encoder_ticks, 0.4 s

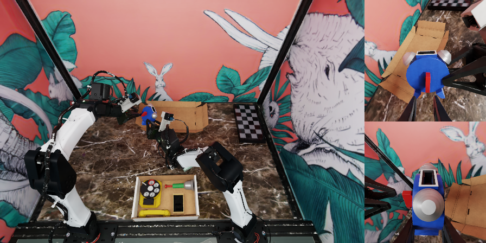R joints 46 120 67 55 12 38, 439 83 189, 85 53 2, 43 -66 -61, 32. L joints -8 103 97 -43 36 52, 447 143 240, 44 -65 -62, -89 -39 -23, 25. Camera -126 -58 870, 64 -1 -77, -1 -100 0
2571,3408,2811,2670,2186,2482,32,1961,3216,3147,1557,2454,2637,25

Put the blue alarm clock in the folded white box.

2571,3416,2817,2675,2193,2478,10,1961,3216,3148,1560,2456,2632,26
